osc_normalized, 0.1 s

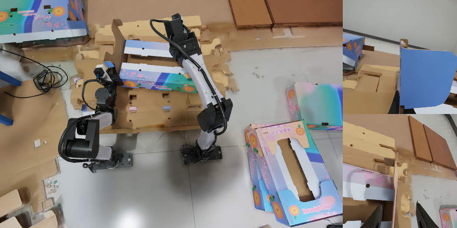R 453 -180 341, 73 -40 -56, -7 -85 52, 45. L 405 179 247, 98 -10 16, -14 -96 25, 3. Camera -151 -29 1017, 36 -6 -93, -8 -100 3

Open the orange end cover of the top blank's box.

[-0.029, -0.131, -0.066, 0.007, 0.097, -0.036, -0.19, 0.000, 0.000, 0.000, 0.000, 0.000, 0.000, 1.00]
